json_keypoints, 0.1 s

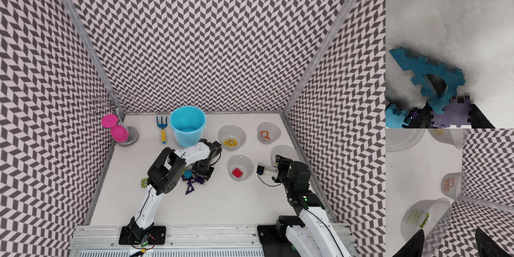R 276 -319 157, 87 -8 -48, 48 -3 87, 63. L 259 39 14, -18 9 -98, -45 -89 0, 48. Camera -103 74 892, 63 1 -78, 0 -100 -1
{"right": {"points": [171.0, -309.8, 214.7, 255.4, -317.8, 120.0, 295.8, -320.1, 193.0]}, "left": {"points": [279.8, 28.3, 132.0, 243.7, 8.7, 14.3, 273.9, 69.3, 14.4]}}

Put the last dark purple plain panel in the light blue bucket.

{"right": {"points": [169.9, -310.6, 215.7, 255.3, -319.0, 121.9, 295.0, -321.4, 195.6]}, "left": {"points": [271.1, 31.4, 172.7, 238.2, 19.4, 55.0, 261.0, 65.8, 55.3]}}
